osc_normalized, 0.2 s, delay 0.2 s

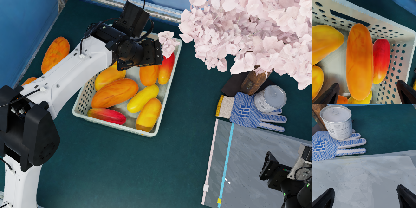R 371 -309 59, 81 1 -59, 1 -100 -1, 92. L 536 160 99, 41 -21 -89, 26 -90 33, 89. Camera 161 6 762, 35 11 -93, 31 -95 0

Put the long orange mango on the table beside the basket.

[0.000, 0.000, 0.000, 0.000, 0.000, 0.000, -1.00, 0.006, 0.016, -0.101, 0.014, 0.018, 0.006, -0.96]
